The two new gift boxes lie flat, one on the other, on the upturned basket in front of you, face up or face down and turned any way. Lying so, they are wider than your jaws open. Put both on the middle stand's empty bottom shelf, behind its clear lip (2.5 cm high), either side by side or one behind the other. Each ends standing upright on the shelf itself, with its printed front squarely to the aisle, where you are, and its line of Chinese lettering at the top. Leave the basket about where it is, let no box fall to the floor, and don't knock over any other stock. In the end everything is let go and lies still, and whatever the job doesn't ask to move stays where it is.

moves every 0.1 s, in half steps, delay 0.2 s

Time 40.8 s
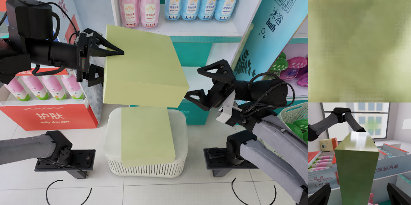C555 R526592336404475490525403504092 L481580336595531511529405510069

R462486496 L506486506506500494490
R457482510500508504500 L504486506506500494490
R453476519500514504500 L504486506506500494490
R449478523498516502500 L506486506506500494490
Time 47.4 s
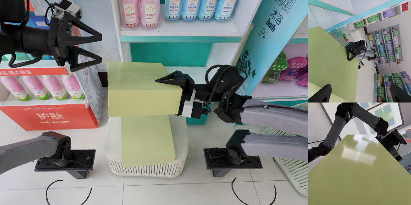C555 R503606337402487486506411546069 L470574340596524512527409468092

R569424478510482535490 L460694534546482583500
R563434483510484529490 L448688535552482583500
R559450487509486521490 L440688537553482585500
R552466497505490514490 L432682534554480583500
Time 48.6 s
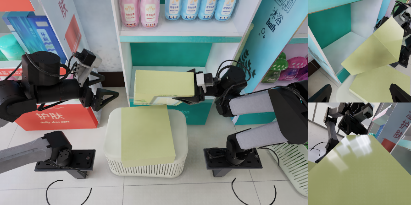C555 R518626361400493496499462592069 L467614346575540552559492420092

R493476594491526510490 L443604509482478541500
R493470598493532512490 L444604505480478541500
R494464600493534512490 L444606505480478541500
R495466596489534511490 L446596499480482539500
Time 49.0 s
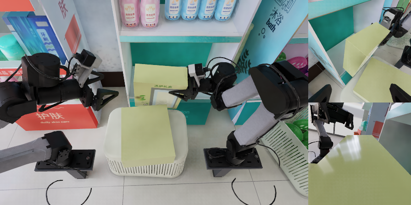C555 R516633373400496506506482598069 L467614347574540554561495421092

R495466592485530511490 L450584495480484535500
R493458586489526511490 L456572492480488531500
R493460584487524509490 L463564488480492527500
R491460582494520508490 L469556486483494523500
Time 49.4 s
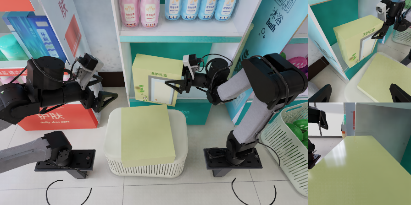C555 R515636385402499519519496598069 L464618349568545557565498424092

R491458582500516508490 L477548485485498519500
R493458586510512509490 L483540485487500515500
R493456588516508509490 L489530485489502511500
R495454582524506509490 L493520488492502508500
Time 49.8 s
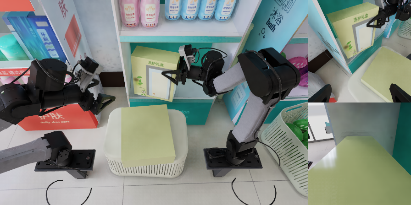C555 R513636397404502527527509596069 L461623349563552558568500427092

R496452576530506510490 L496512492494502504500
R499460554530504508490 L500504494
R500464536530502508490
R503460518526500509490 L502496498
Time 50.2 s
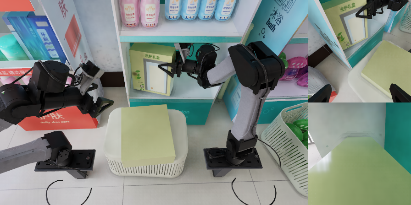C555 R510640411404503530530512595069 L460626347560557556568500427092

R505458510524500509490 L504494500
R508456506522500507490 L502494500
R508456504522500507490 L504494500
R508456504522500507490 L504494500
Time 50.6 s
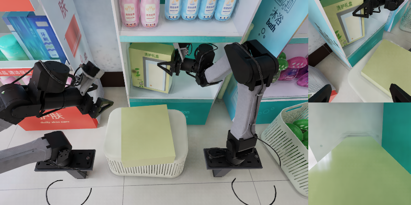C555 R509640412404502529530509595069 L459626347560557556568500427092

R508456504522500507490 L504496500
R508456504520500507490 L502494500
R506456504520500507490 L502496500
R506456504520500507490 L502494500
R502458502520500507490 L502496500
R498458498520498507490 L502496502
R494458496520498507490 L502496502
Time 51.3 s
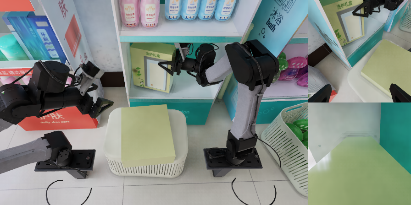C555 R511640413405502531531509595069 L460626347560557555568499427092

R494462496518498507490 L502496502
R496468496516498505490 L502496502
R498476496510498505490 L502496502
R498484496 L502496502
